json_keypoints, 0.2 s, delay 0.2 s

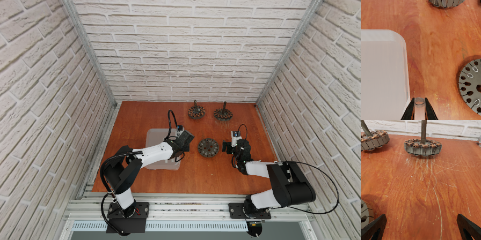R 370 -274 74, 89 -2 -46, 2 -100 8, 92. L 343 37 91, 64 -13 -76, -6 -99 12, 12. Camera -117 58 886, 63 -1 -78, 0 -100 2
{"right": {"points": [264.0, -272.3, 130.2, 368.8, -218.6, 69.8, 371.6, -330.0, 79.0]}, "left": {"points": [266.3, 52.5, 181.8, 342.1, 20.9, 92.8, 344.2, 52.6, 89.0]}}

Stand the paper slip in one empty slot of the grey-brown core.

{"right": {"points": [264.0, -272.3, 130.3, 368.9, -218.6, 70.0, 371.6, -330.0, 79.2]}, "left": {"points": [257.5, -1.1, 189.1, 363.3, -39.8, 145.6, 366.8, -12.3, 138.9]}}
